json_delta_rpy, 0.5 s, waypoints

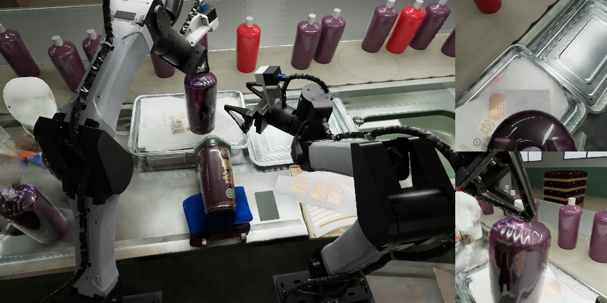R 394 -97 235, 67 75 0, 75 -67 0, 92. L 464 -14 276, 39 -49 -78, -76 -65 3, 21. Camera -113 4 711, 59 -8 -80, -13 -99 1

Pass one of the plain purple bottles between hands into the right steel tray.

{"right": {"position": {"x": 0.0, "y": -0.1, "z": -0.8}, "rotation": {"roll": 0.0, "pitch": 0.0, "yaw": -0.1}, "grip": 1.00}, "left": {"position": {"x": 2.5, "y": -6.9, "z": 24.4}, "rotation": {"roll": -2.9, "pitch": -4.0, "yaw": -2.3}, "grip": 0.00}}
